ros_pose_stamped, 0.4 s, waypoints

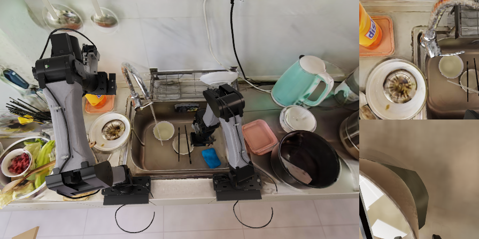R 240 -79 -165, -6 33 -94, 9 -94 -33, 27. L 278 268 326, 50 -1 -87, -1 -100 0, 92. Camera -140 8 848, 47 -1 -88, -3 -100 -1
right_pose: {position: {x: 0.2398, y: -0.0789, z: -0.1648}, orientation: {x: -0.984, y: -0.050, z: 0.024, w: 0.167}}
right_gripper: {position: 0.0268}
left_pose: {position: {x: 0.2777, y: 0.2684, z: 0.3259}, orientation: {x: 0.966, y: -0.004, z: 0.259, w: 0.002}}
left_gripper: {position: 0.0920}

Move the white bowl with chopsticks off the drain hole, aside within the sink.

right_pose: {position: {x: 0.2469, y: -0.0729, z: -0.1733}, orientation: {x: -0.984, y: -0.043, z: 0.008, w: 0.171}}
right_gripper: {position: 0.0261}
